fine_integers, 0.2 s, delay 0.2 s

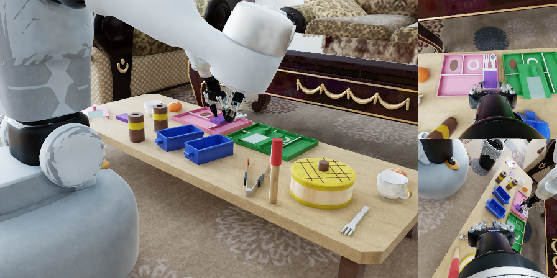R 403 -230 376, 20 44 -87, 84 39 38, 21. L 683 33 245, 32 -3 -95, -7 -100 0, 52. Camera -434 -880 733, 70 61 -37, 66 -75 1
40319,-23013,37560,-15286,-25649,-7666,2091,68337,3335,24473,30799,-1117,5154,5174

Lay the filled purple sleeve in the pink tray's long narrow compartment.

40329,-23030,37556,-15315,-25658,-7651,2102,68009,2866,22077,30782,-1133,5129,1104
